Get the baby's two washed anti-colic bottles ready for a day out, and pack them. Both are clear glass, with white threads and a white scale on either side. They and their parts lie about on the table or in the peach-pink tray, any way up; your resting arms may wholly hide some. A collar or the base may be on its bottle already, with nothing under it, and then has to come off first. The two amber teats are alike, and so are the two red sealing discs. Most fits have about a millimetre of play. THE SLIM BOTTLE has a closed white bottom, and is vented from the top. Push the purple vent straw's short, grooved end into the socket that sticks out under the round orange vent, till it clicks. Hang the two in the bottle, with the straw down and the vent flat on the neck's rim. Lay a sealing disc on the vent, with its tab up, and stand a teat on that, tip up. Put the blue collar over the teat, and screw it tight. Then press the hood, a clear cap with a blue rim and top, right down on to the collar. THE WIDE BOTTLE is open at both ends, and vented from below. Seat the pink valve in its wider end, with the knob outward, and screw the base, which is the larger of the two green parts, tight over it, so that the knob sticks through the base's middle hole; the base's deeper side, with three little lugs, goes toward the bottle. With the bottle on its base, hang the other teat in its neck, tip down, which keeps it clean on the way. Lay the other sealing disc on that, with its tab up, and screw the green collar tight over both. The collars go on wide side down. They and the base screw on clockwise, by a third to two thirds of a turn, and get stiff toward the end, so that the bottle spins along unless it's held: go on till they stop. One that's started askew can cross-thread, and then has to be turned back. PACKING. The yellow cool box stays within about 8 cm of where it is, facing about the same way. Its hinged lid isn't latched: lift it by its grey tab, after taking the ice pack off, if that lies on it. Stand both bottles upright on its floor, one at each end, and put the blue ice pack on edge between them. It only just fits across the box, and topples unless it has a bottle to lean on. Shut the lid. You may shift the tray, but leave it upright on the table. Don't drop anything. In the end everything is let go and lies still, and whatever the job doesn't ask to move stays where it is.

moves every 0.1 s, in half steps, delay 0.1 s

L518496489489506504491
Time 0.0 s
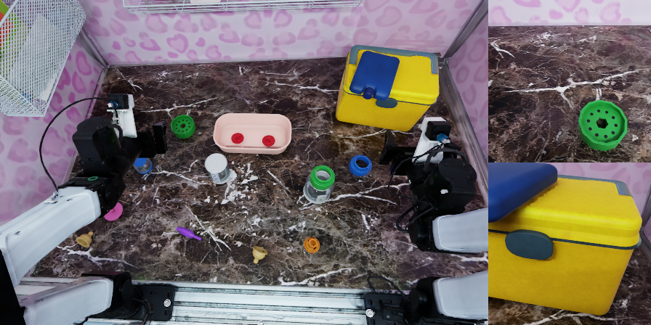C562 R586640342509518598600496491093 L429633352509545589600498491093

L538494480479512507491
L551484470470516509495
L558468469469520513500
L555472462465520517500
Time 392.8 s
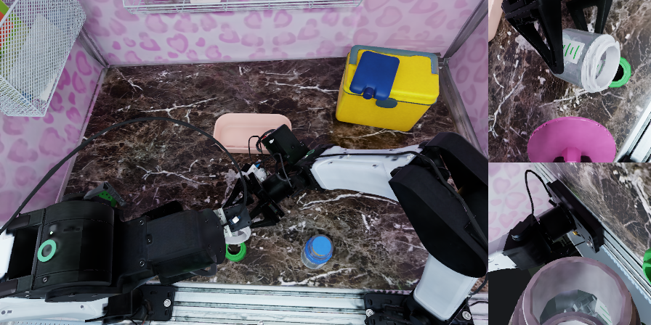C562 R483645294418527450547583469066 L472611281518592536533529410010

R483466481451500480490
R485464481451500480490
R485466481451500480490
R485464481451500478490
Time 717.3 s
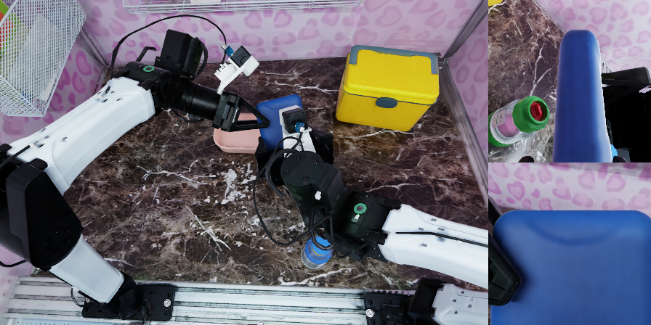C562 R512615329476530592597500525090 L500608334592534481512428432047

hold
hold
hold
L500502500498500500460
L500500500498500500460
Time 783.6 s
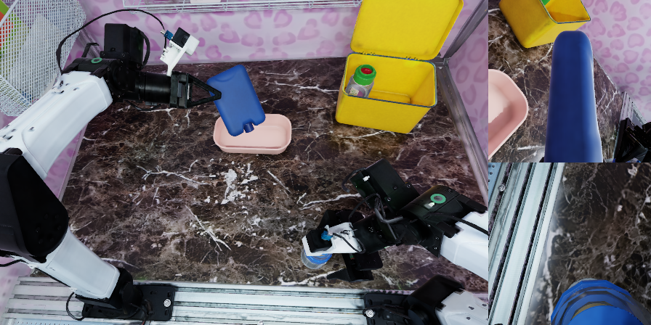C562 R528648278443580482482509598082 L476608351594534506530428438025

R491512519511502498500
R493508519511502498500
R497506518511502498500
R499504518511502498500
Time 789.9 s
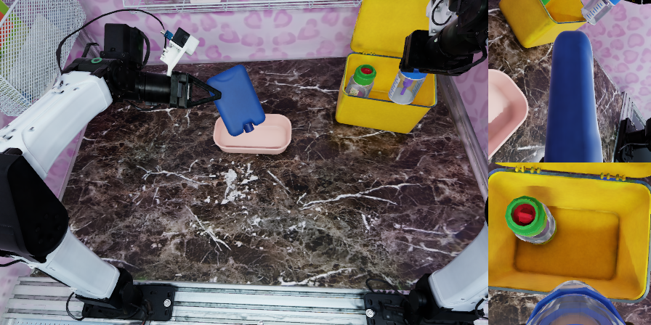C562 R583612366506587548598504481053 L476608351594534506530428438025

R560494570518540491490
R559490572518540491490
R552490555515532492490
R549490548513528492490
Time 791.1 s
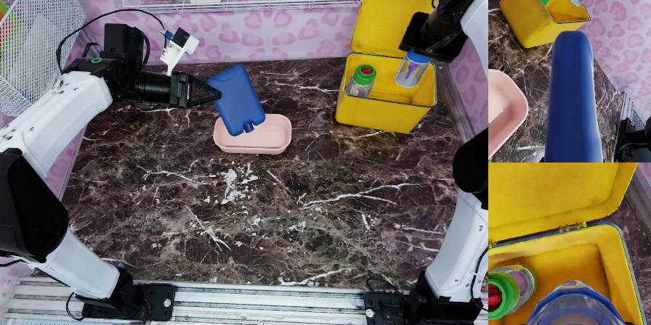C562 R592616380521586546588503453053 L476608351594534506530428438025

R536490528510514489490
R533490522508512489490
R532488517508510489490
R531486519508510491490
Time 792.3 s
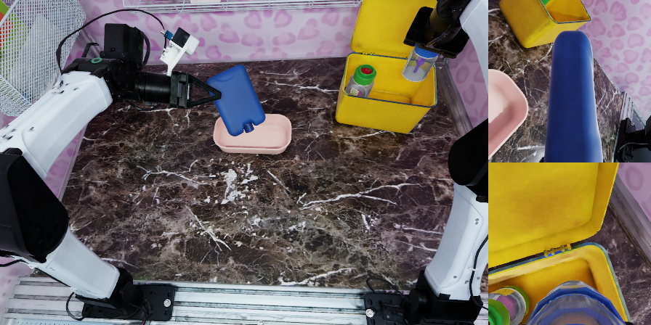C562 R596615383528583548585501447053 L476608351594534506530428438025

hold
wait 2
R500512498
R503526496
R501552494
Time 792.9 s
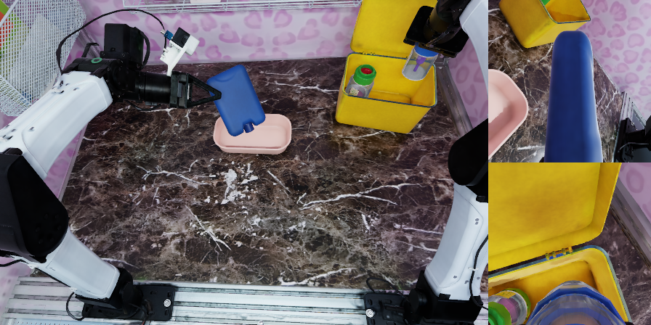C562 R597616384528583548585502447053 L476608351594534506530428438025

R502556490
R499548494506500499490
R498530502514498498490
R497504508516498499490
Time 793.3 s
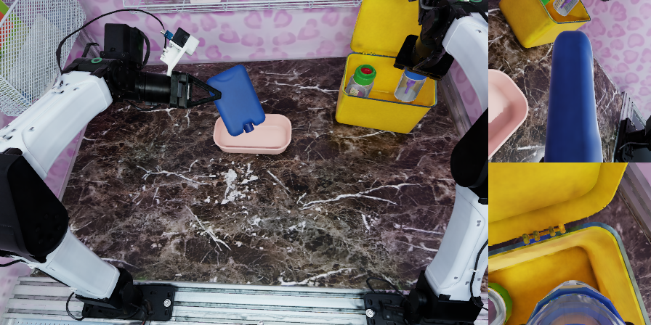C562 R597633382528587541585498447053 L476608351594534506530428438025

R497498508516498499490
R496496510516498499490
R496504501512498500490
R496502497508498499490
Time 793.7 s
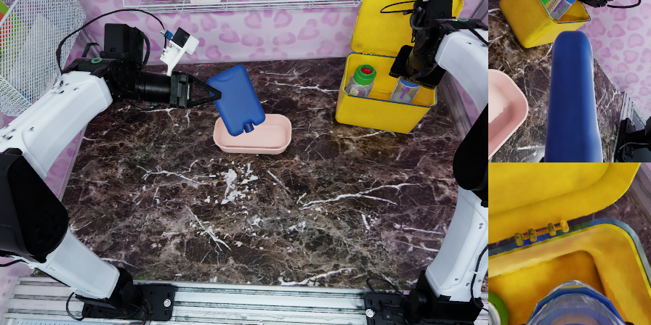C562 R597640382528585545585500447053 L476608351594534506530428438025

R496496499508498499490
R496492499508498499490
R496494497506498499490
R495496495
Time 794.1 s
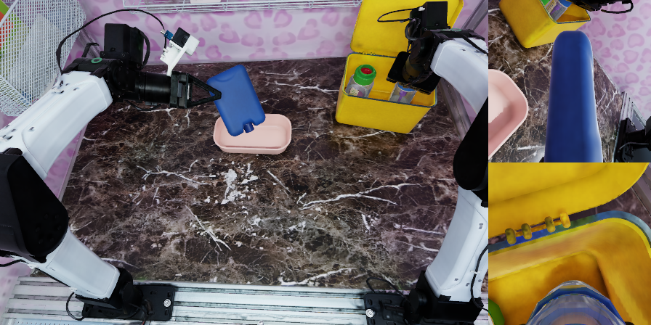C562 R597643383529584546585500447053 L476608351594534506530428438025

R495494495
R495496493
R495498493
R495496491
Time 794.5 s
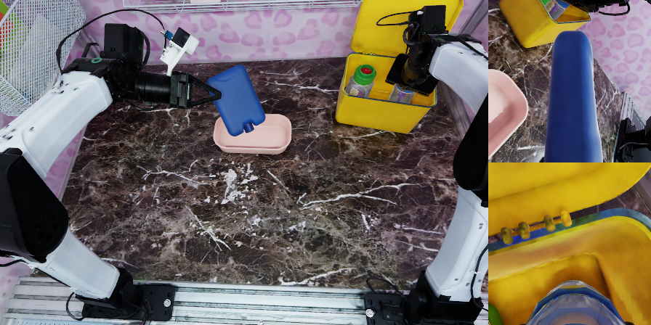C562 R597645383529584547585501447053 L476608351594534506530428438025

R495492493
R495488493
R495488493
R495488491
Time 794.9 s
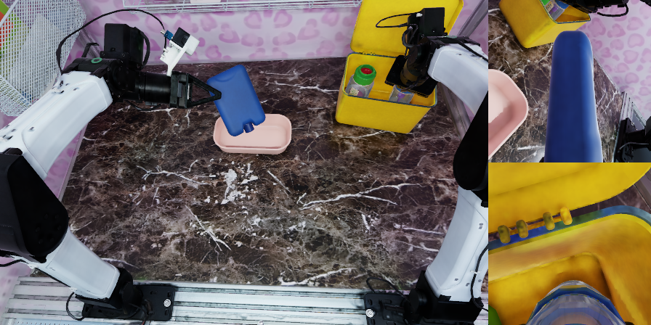C562 R597646383529583547585501447053 L476608351594534506530428438025

R495488491
R495488491
R495482495
R496482497
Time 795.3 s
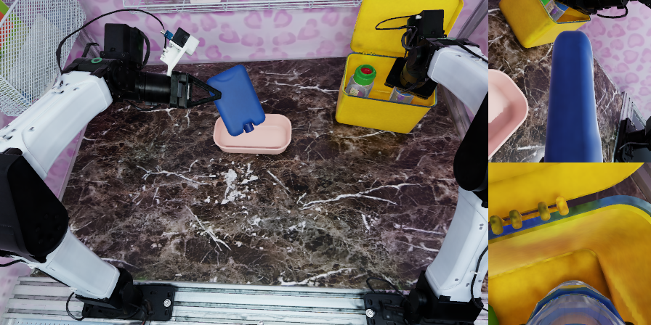C562 R597646382529584546585501447053 L476608351594534506530428438025

R498486500
hold
R500506498
R500508498
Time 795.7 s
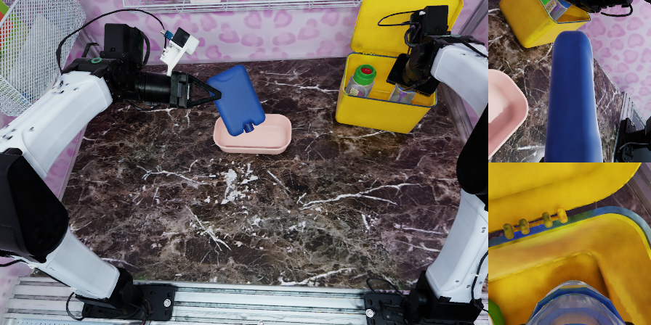C562 R597643382529583548585502447053 L476608351594534506530428438025

R500508498
R498506500
R498506500
R500506500
R500506500
R500506500
R500506500
R500506500
R500506500
R500504500
R500506500
R500506500
R500508500
R500512498
R500514498
R498518498
R498518500
R500518502
R501516504
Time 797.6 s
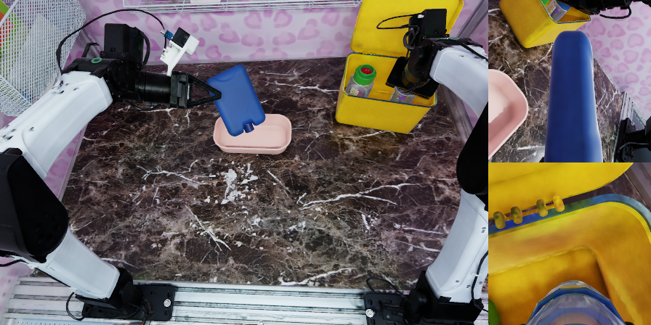C562 R597645381529584547585501447053 L476608351594534506530428438025

R501516504
R499518504
R500520502
R500520502
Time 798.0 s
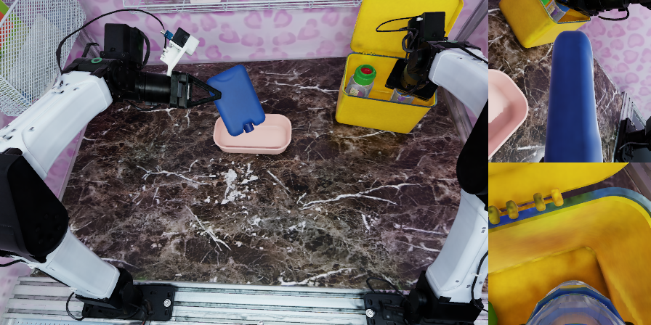C562 R597647381529583547585501447053 L476608351594534506530428438025

R499520504
R501518504
R499520504
R500524502
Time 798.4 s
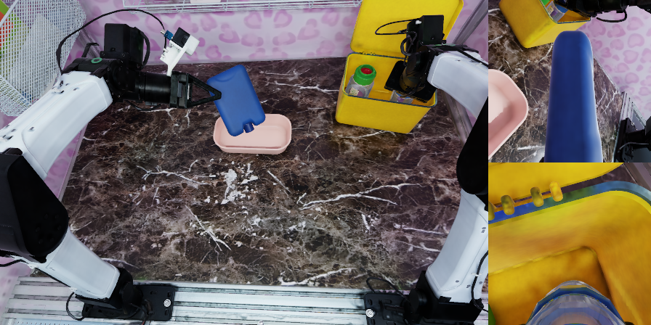C562 R597648381529583548585501447053 L476608351594534506530428438025

R500526498
R499528496
R500500500500500500490
hold
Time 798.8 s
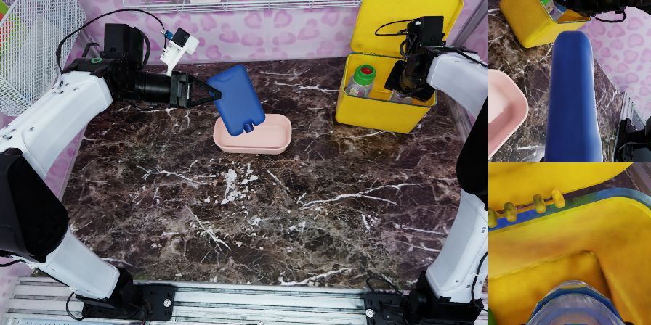C562 R597648382529582549585502447053 L476608351594534506530428438025

hold
hold
R500502500500500500514
R500500500500500500514
R500502500500500500513
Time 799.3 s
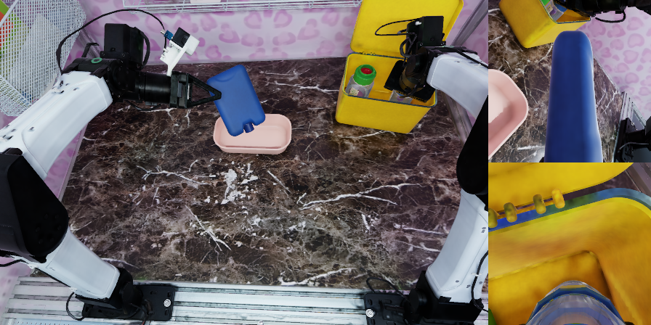C562 R597648382529582549585502447059 L476608351594534506530428438025

hold
hold
hold
hold
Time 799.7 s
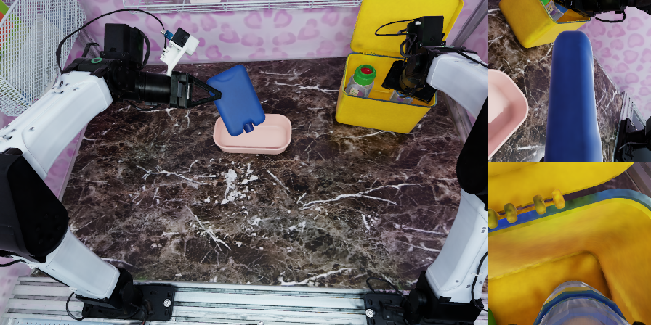C562 R597648382529582550585502447066 L476608351594534506530428438025

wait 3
R492476487 L507510493511498506490
R486450475 L516518486525496510490
R474426463497500504500 L521526481536494514490
R463406455497500508500 L527518482544494515490
R470422463497500508500 L516502499541492513490
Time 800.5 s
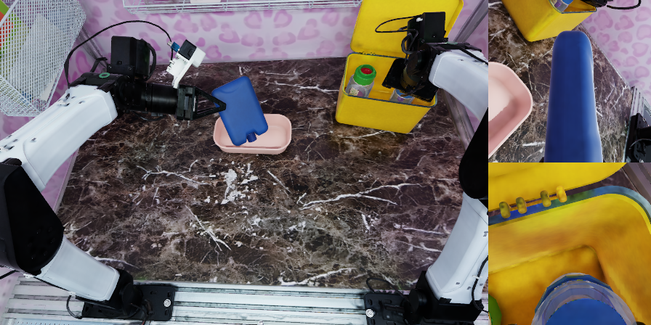C562 R596643380529582549585501448066 L479613347592537508533433433025

R463436464492502515500 L513502506542490513490
R458456459487502520500 L513506508542490513490
R452464456484502524500 L512512504542490513490
R459476463487500520500 L509502509535490510490
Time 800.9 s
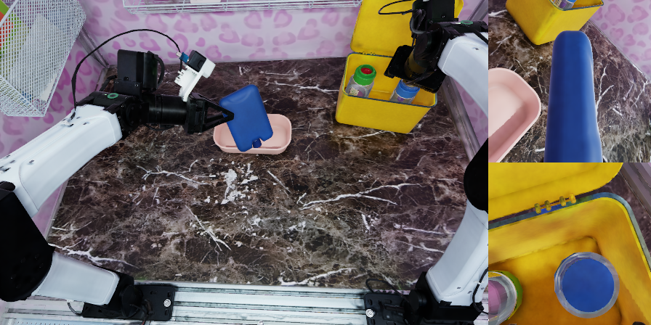C562 R592633377526584548585504447066 L482616343590541515537446424025

R459478463489500520500 L506496513533492507490
R463478468489500520500 L504492515533492507490
R460474469491500521500 L504494513531492507490
R462472474493500521500 L504494511529492507490
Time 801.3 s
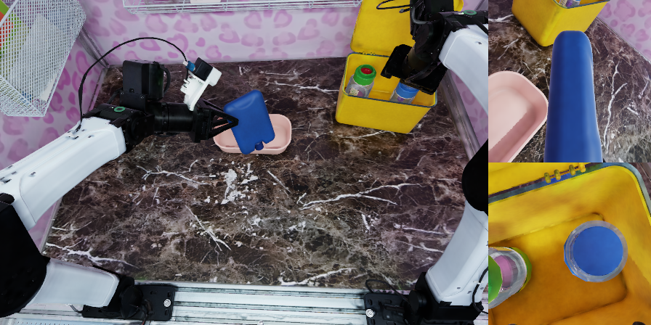C562 R588631373520588543584507447066 L484618342588543519539455420025

R464480474493500519500 L504492511527492506490
R468484475491502519500 L502490512528492504490
R467482476491502517500 L502490512526492504490
R469482479493500517500 L502488512526492504490
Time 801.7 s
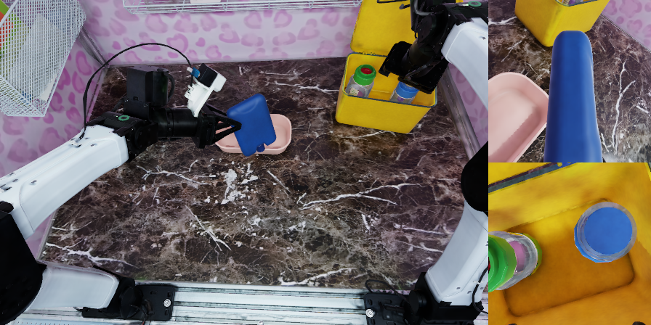C562 R584629372515590541584510446066 L485619340587544522541461418025

R471490479492500515500 L502488514524494504490
R477498480492500513500 L499484516522494504490
R482496485494500509500 L497484518518494501490
R484498487496500510500 L495484515516494501490
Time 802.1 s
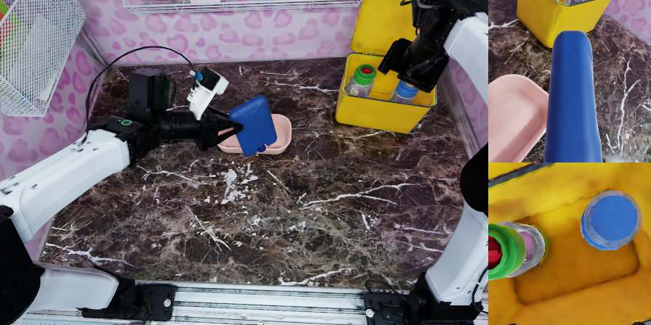C562 R582627370512591539583513446066 L486620340586544524541465416025

R485496490497500508500 L496484514516494501490
R485496490497500508500 L496486514516494501490
R489496490497500506500 L496486512514494500490
R493494495 L498490510510496502490
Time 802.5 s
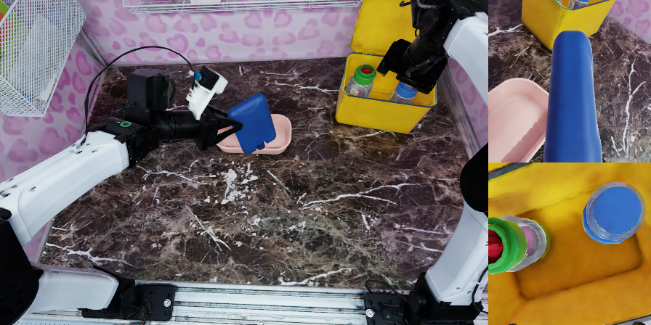C562 R581627369510592538583514446066 L486619341586543527543468415025

R496494497 L501494506
R498494500
hold
hold
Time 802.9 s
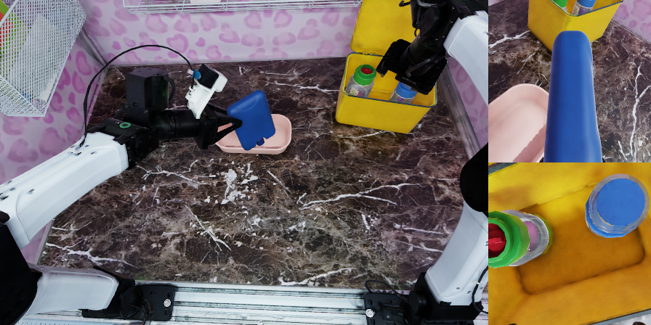C562 R580627369508592537583515446066 L486618342585543530544472415025

hold
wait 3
R476486486494500513481 L509508491514500504490
R452474474486500526481 L519518483527498508490
R450476474486500526489 L517520482525498508490
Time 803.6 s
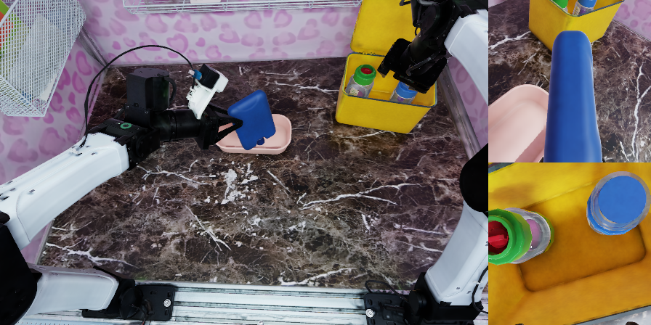C562 R579625368506593537582517446053 L486619341585543531544474414025

R439490462476500533500 L516522486531494511490
R433512449466500537500 L517518495541492513490
R444520457469500531500 L510514500537490512490
R436526455466500535500 L513514496541490513490
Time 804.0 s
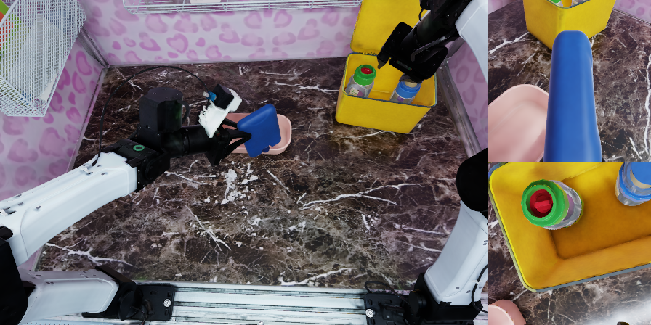C562 R571615365492593535579527446047 L491623336582544536545489411025

R427530450461500540500 L517514497546490514490
R443532462466500533500 L508508501537490508490
R435538461466500535500 L512510500541490511490
R428544456463500541500 L514506500547488510490
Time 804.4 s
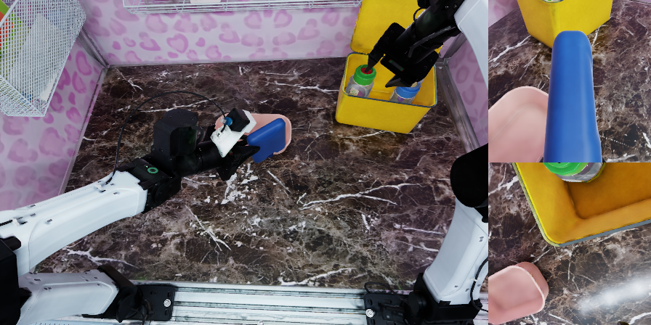C562 R562614359477594526575534443047 L495628331580543542544507410025

R417556452460498546500 L517512497551486512490
R411564447460498548500 L519516493551488512490
R434554459468498537500 L511506508541488509490
R431540465474500538500 L504506515535486508490
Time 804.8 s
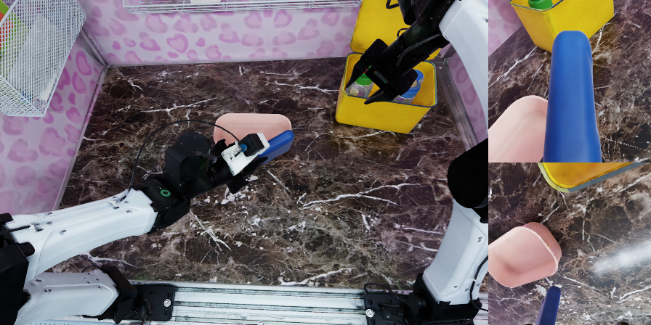C562 R551620352459591511568538437047 L499631326577539551543528414025

R426526468479502543500 L504508513533486507490
R440524472482500536500 L500508512526486504490
R438522472482500536500 L498512510517490505490
R439518474484500536500 L496508510514490502490
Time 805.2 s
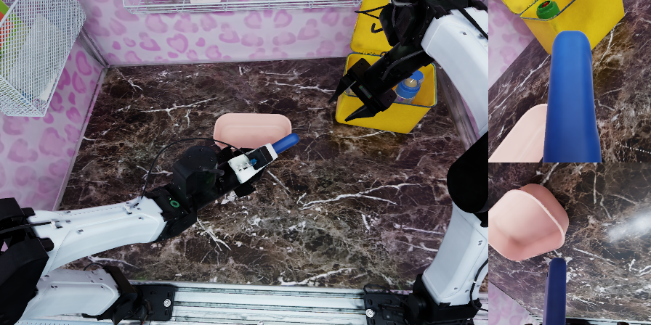C562 R542624347445583501561542433047 L501632326574534558543542420025

R440520470482500536500 L496506512512490502490
R455514479485500528500 L494512509508492501490
R462510484490502525500 L495514507504494501490
R466508484490502523500 L493514507502494500490
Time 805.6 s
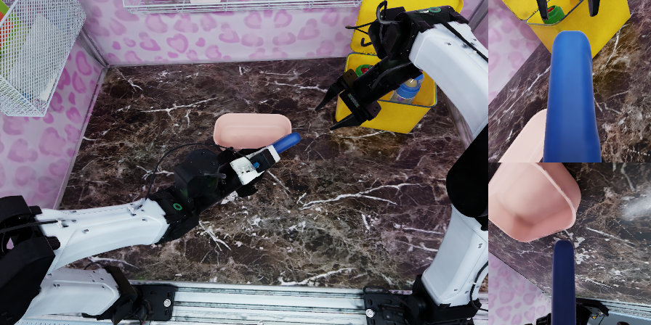C562 R535627344434575497555545430047 L501631326573531560544546423025

R467512480489500520500 L493514507502494500490
R470510483489500518500 L493514507502494502490
R474510484491500519500 L493514505
R480510485492500515500 L495506503
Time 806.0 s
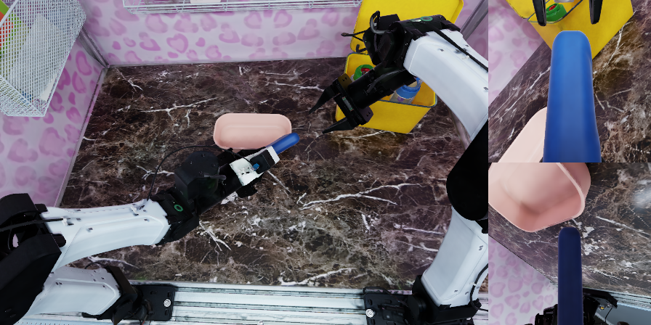C562 R531628343429570495551547428047 L501633327572531562545547424025

R480510485492500515500
R478508486492500515500
R478510484490500515500
R484508485492500511500
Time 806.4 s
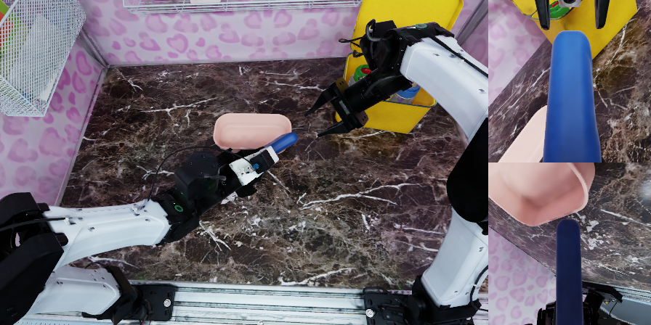C562 R528629342426567494549548427047 L500633327571531563546547425025

R490506488492500509500
R494504489493500507500
R494504489495500507500
R496504489495498507500
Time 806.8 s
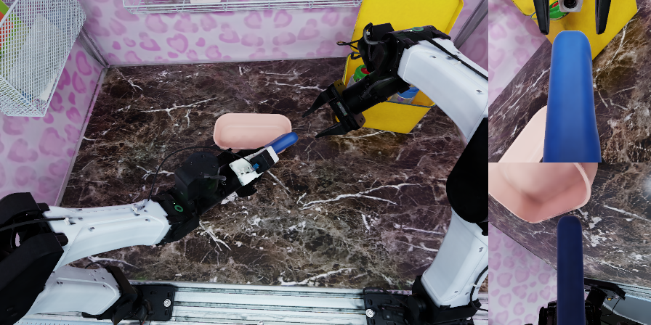C562 R527629341424565493548548426047 L500633327571531563546547425025

R496506489495498505500
R497504491495498505500
R499506494
R499506496
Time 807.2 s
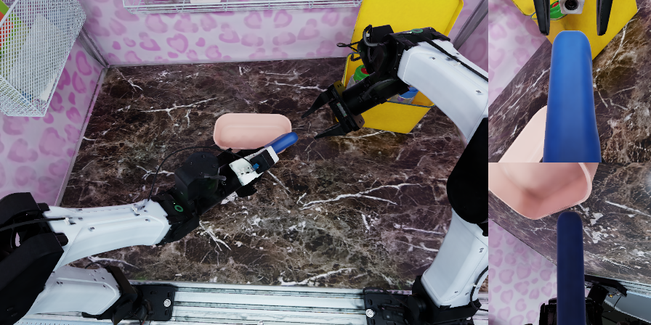C562 R527629341423563493547548426047 L500633327571531563546547425025

R501506496
R502506498
R502506498
R502504498
